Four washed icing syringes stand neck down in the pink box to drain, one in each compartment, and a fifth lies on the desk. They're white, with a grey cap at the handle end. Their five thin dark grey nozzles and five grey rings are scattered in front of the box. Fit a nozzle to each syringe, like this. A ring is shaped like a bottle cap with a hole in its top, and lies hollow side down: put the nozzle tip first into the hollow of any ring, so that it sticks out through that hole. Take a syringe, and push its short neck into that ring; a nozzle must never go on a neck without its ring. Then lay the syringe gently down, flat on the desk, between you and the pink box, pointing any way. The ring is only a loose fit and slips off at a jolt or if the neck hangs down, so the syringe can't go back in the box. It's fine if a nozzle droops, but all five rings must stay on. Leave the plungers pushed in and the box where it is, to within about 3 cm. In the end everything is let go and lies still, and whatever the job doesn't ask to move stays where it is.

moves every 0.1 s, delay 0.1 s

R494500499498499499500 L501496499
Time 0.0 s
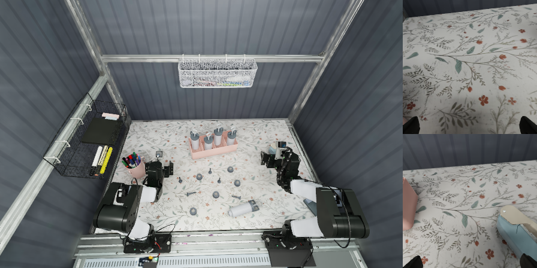C550 R591699381494540591600507503094 L443710374490544589599512505094

R488501498496498499500 L502492499498500500500
R473501495493497498500 L506487496495501500500
R464497495491496497500 L510482495493502499500
R469492497493497497500 L510483497493501499500
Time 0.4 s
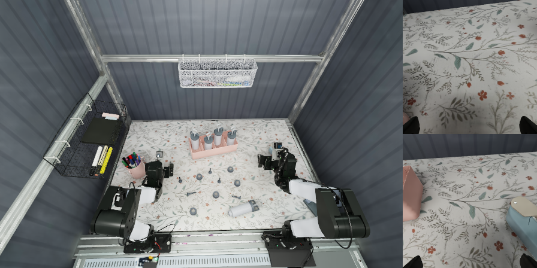C550 R585702379490546588599506508094 L444709373491547588599513503094

R472492497492499496460 L511491494489501499460
R471497495489500496460 L512501489484501499460
R463499492487498495464 L513502486482501500463
R475498494490500496483 L509499489486500500483
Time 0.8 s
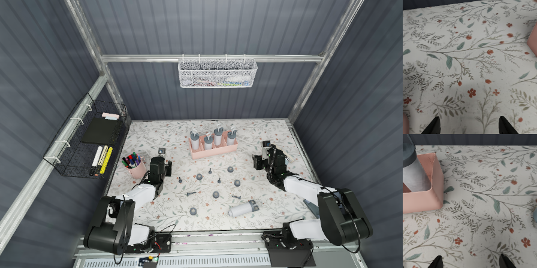C550 R572701378486554583599504515051 L449705371495556583599511499050

R477501493489501496491 L509499488486500500491
R474506492487500495500 L510500486485500500500
R464505492485498495500 L513498486483500500500
R473504494488499496500 L509496489488500500500
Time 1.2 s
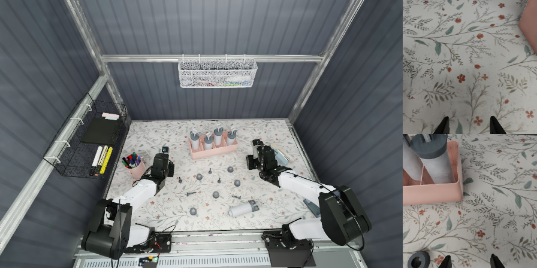C550 R561700376484563576598502519038 L453706368497567574599510495038

R476504493488500495500 L509497488487500500500
R474506491487500494500 L510500485484500500500
R464505490486498494500 L514498485483501499500
R473504492489499495500 L511499489486501499500
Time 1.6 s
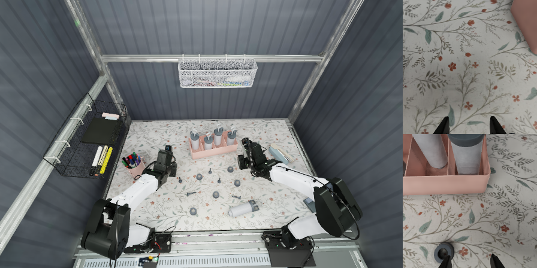C550 R549701374483572567597501524038 L457705365498576565599509492038

R476504491488500495500 L511503485485501499500
R474506490487500494500 L512504483483501500500
R464505490486498494500 L517501483481502499500
R473504491489498495500 L513499487486501499500
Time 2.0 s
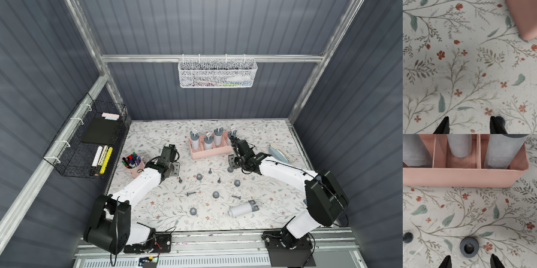C550 R538701372483580558596500528038 L461705362500585553599507489038

R475505489488499494500 L511500485485501499500
R474506488486498493500 L512502482483501500500
R466505489486497494500 L515501483482502499500
R472505488488497495500 L512500485485501499500
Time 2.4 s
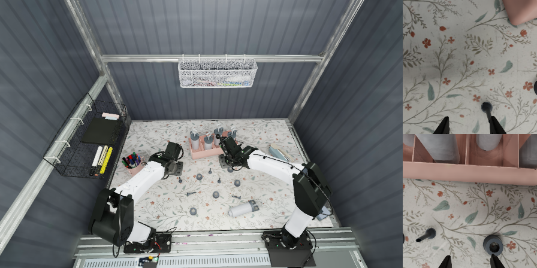C550 R527702371484586548595499532038 L465704359502591541599504486038

R480508486488498495500 L509502484486501500500
R485510487489498495500 L507504485487501500500
R484510489490498495500 L508504488489501500500
R485509489491498496500 L507503490490501500500
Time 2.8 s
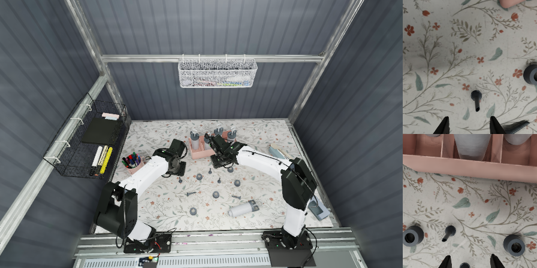C550 R519703369486590540593499536038 L468705356503595530599502484038

R488507490492499497500 L506501491492500500500
R491505492493499497500 L505500493494500500500
R493506493494499497500 L504501494495500500500
R493508494495499497500 L504502495495500500500
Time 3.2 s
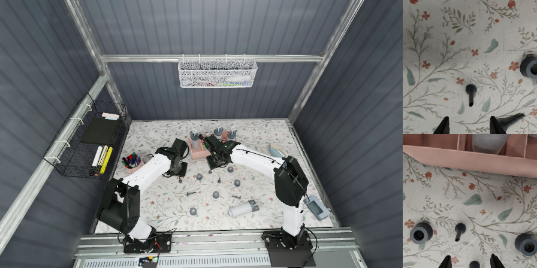C550 R514704367487593535593499537038 L470706354503597524599501484038

R493509493495499498500 L504503496495500500500
R493509493495499498500 L504503496495500500500
R494507495496499498500 L503502497496500500500
R496504496497500498500 L503500497
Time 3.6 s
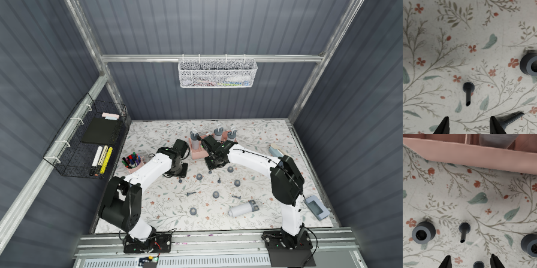C550 R513706366487594532592499538038 L471708353504598521599500483038

R497503496 L502498498
R498502496 L502498498
R498502497 L501498499
R499502497 L501498499
